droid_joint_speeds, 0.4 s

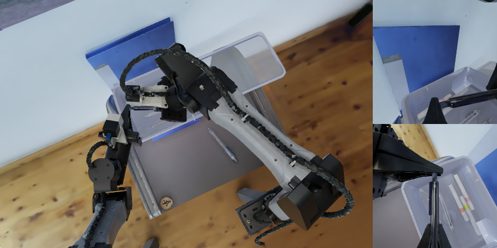R joints 14 102 89 -53 -24 -42, 386 -59 174, 24 49 -84, 88 -47 -2, 9. L joints -22 107 37 67 16 0, 423 12 155, 79 -61 -5, -61 -79 1, 0. Camera 206 -47 864, 15 -8 -98, -47 -88 0

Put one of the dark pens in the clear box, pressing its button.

[-0.16, 0.56, 0.25, -0.19, -0.30, -0.71, 1.00, -0.79, -0.49, -0.51, 0.05, -1.09, -0.03, 1.00]
